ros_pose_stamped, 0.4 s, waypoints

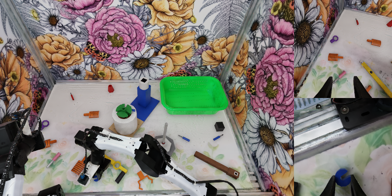R 115 171 28, -46 15 -88, 36 93 -3, 25. L 203 379 246, 71 26 -65, 34 -94 0, 35. Camera -145 -50 876, 65 -1 -76, -2 -100 0
right_pose: {position: {x: 0.1147, y: 0.1706, z: 0.0276}, orientation: {x: -0.183, y: -0.951, z: -0.032, w: 0.247}}
right_gripper: {position: 0.0252}
left_pose: {position: {x: 0.2033, y: 0.3795, z: 0.2457}, orientation: {x: -0.895, y: -0.156, z: -0.411, w: 0.072}}
left_gripper: {position: 0.0346}

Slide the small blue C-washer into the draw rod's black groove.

right_pose: {position: {x: 0.1346, y: 0.1875, z: 0.0771}, orientation: {x: -0.219, y: -0.932, z: -0.107, w: 0.268}}
right_gripper: {position: 0.0000}
left_pose: {position: {x: 0.2025, y: 0.3796, z: 0.2416}, orientation: {x: -0.898, y: -0.156, z: -0.405, w: 0.071}}
left_gripper: {position: 0.0359}
